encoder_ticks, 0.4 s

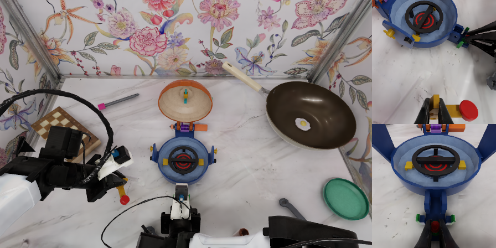R joints 80 111 55 -19 58 73, 200 12 34, 86 -1 -51, -2 -100 -1, 11. L joints -8 70 43 -43 33 51, 235 179 108, 22 -59 -78, -91 -40 4, 12. Camera 8 8 696, 58 -1 -81, 0 -100 1
2957,3313,2677,1835,2706,2880,11,1960,2840,2538,1561,2426,2633,12

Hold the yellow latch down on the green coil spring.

2963,3317,2693,1807,2737,2897,0,2004,2896,2392,1960,2644,2631,0
